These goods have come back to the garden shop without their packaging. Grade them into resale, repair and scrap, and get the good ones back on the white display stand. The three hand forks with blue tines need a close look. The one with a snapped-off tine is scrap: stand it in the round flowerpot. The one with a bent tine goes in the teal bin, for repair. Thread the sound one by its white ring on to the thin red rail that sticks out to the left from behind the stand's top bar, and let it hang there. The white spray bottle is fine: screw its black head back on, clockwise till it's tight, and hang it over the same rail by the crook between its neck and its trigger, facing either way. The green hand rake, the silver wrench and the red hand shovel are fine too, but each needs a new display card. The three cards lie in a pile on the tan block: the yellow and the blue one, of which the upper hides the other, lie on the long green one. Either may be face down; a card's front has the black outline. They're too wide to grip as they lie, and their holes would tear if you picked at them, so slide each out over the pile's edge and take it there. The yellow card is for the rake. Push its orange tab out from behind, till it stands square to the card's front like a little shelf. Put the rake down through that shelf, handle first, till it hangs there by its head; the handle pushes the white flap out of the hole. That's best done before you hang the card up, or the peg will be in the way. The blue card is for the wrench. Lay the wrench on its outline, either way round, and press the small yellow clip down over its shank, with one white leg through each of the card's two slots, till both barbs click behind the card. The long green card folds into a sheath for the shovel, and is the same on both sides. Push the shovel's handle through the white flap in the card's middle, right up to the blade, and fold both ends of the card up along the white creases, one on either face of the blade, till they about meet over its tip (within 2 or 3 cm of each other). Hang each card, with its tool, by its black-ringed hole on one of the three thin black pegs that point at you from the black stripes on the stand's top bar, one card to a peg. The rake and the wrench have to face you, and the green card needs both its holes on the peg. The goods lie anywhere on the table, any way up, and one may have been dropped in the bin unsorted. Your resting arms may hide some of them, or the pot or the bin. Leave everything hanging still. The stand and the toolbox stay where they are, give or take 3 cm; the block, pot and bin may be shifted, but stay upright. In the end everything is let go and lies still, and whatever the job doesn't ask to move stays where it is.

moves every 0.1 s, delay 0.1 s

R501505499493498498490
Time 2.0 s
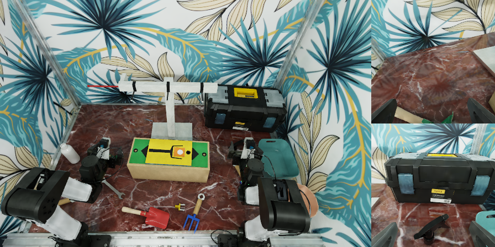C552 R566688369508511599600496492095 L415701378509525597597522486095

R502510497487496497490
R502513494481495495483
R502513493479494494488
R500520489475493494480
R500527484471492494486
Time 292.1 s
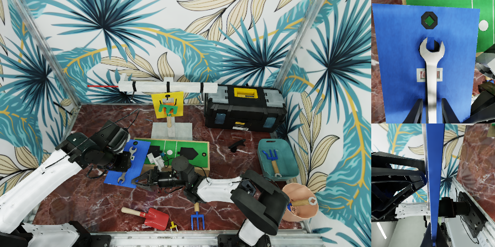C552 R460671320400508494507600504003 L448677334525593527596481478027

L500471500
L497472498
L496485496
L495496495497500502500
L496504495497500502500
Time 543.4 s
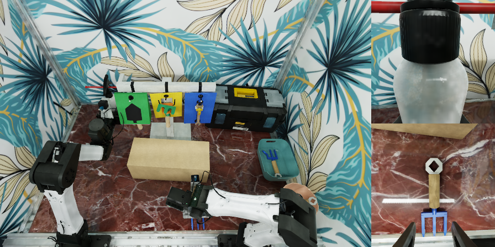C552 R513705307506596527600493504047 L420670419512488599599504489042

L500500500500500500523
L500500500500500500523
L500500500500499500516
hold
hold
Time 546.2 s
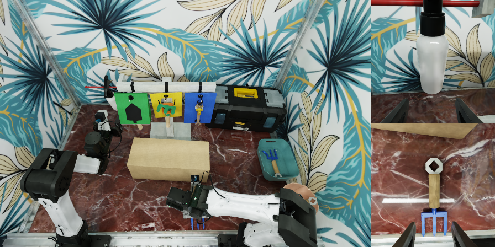C552 R513705307506596527600493504047 L419675406512491599599503489063

L500490495
L500494497
L500499498
L500502499
hold
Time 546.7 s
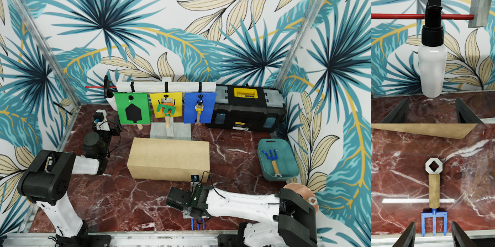C552 R513705307506596527600493504047 L419673405512488599599503489063

hold
hold
R500510503500500495500
R499520506500500491500
R499519506500500491500
R498517509502500495500
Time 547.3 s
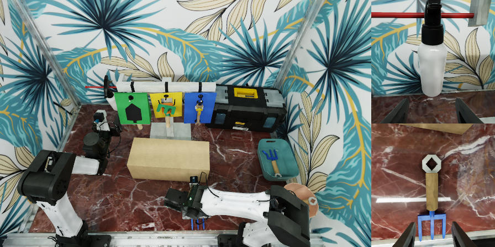C552 R513709307512596524599486504047 L419673404512488599599504489063

R498512511504500498500
R500514512504501498500
R502513511503500498500
R502511511503500499500
R502508511503500500500
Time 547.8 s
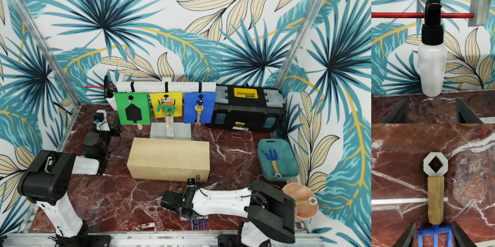C552 R513716307516596524598483504047 L419673404512488599599504489064

R501507511503500500500
R502508510503500499500
R502508510503499499500
R503507509503499499500
R503504509
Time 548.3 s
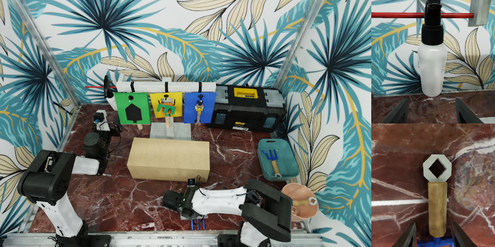C552 R513719309516596524598483504047 L419673404512488599599504489064

R502502508
R504502508
R504502508
R504502508
R504502508
R504502508
R504502508
R504501508
R504501508
R504502507
R504502508
R504502508
R504502508502501499460
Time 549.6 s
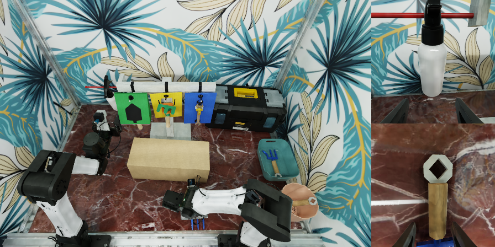C552 R513719309516596524598483505047 L419673404512488599599504489064

R504502508502501499460
R503501507502500498472
R502499505502500498481
R503499505502500498481
R502499505502500499481
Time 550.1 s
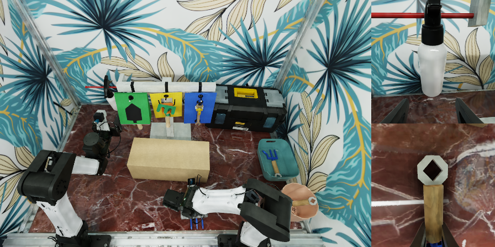C552 R513720310515596525598483504020 L419673404512488599599504489064

R502500504
R501500502
hold
hold
R499500498
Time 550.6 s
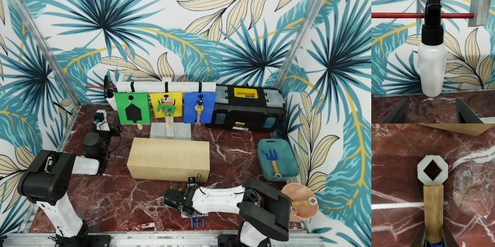C552 R513720311516595527598482504020 L419673404512488599599504489064

R499500497
R499500497
R499500498
R500500498
R500500498
R500500498
R500500498
R500500498
R500485499 L496495489500500496500
R499471501500500501490 L492491479499501493500
R497454503503497505490 L489486461498502488494
R492441506506495510490 L489485451497504484494
R491429510512490518490 L495488448496507483493
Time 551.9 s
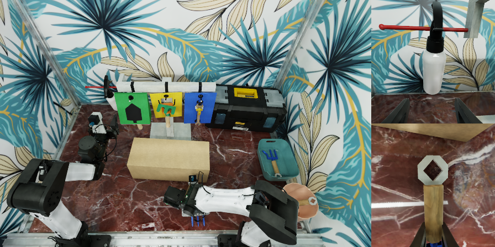C552 R513713311513595528599485504020 L418668396511487598599498488060

R491421513516486522490 L504493451496510483500
R489416524522485524490 L519498456495516485494
R485413534527486524490 L530501460494521487500
R483414544530489520490 L544498463493527489494
R480413550532491519490 L554495464492531491500
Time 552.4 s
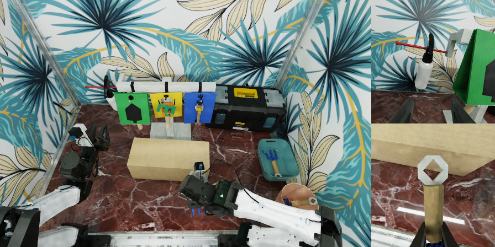C552 R512684316480586547597512519020 L422657376522480595595481474050

R478408553534492518490 L562494468489535494494
R477403554535492519490 L564496471485537497500
R477405548533492517490 L566495477480539500500
R477408542531492516490 L567491479476540502500
R479423530525493514490 L568492482471541504500
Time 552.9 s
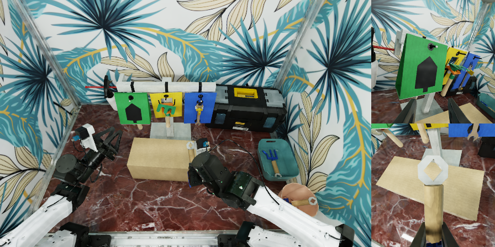C552 R509660332463562569593520532020 L446647362559483579575474439044

R482437523520494512490 L568496483466541505500
R486454515514495509490 L571503485464542507500
R489463510511497508490 L572508484463543508500
R491468507509498508490 L571511481466544507500
R492470506508498508490 L569509479469543506500
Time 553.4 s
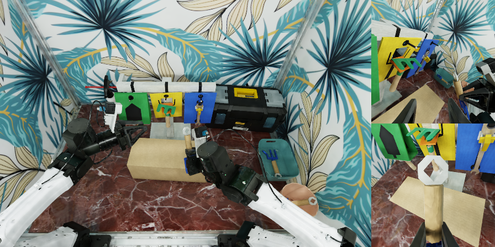C552 R506649337457550575590519539020 L475638356591506541540456420044

R493471506507499508490 L558509478474537504500
R493471506507499508490 L549507478478532503500
R494474505506499507490 L536508483484521501500
R496482504504500505490 L530508488489513501500
R498491502502500503490 L518508494493507500500
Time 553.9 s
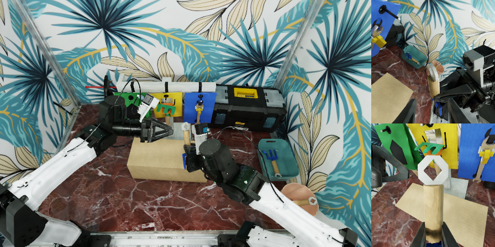C552 R504643338453544577588522542020 L497639348599515501510437423044

R499498501 L510505499495504500500
L505503502496502500500
L504502503497502500500
R501502500 L503502503497502500500
L503503504497502500500
